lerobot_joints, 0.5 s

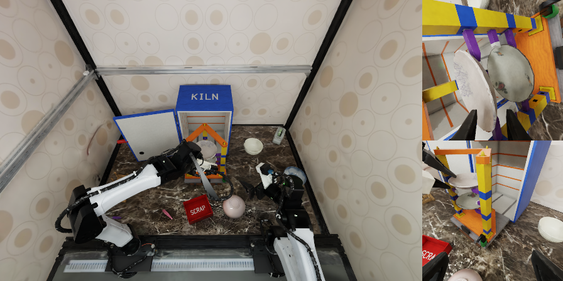R joints -2 25 26 -21 -37 -14, 222 -207 232, 76 60 -26, 62 -78 0, 95. L joints -51 86 72 -30 -20 72, 312 19 239, 70 -31 -65, -59 27 -76, 34. Camera -145 -36 907, 64 0 -77, -1 -100 0
{"right_j1.pos": -1.7, "right_j2.pos": 25.0, "right_j3.pos": 25.6, "right_j4.pos": -20.9, "right_j5.pos": -37.3, "right_j6.pos": -14.3, "right_grip.pos": 100, "left_j1.pos": -51.1, "left_j2.pos": 85.5, "left_j3.pos": 71.8, "left_j4.pos": -30.3, "left_j5.pos": -19.9, "left_j6.pos": 72.4, "left_grip.pos": 36}

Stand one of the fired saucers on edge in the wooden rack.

{"right_j1.pos": -1.7, "right_j2.pos": 25.0, "right_j3.pos": 25.6, "right_j4.pos": -20.9, "right_j5.pos": -37.3, "right_j6.pos": -14.3, "right_grip.pos": 100, "left_j1.pos": -50.9, "left_j2.pos": 85.9, "left_j3.pos": 71.7, "left_j4.pos": -29.5, "left_j5.pos": -18.7, "left_j6.pos": 73.3, "left_grip.pos": 36}
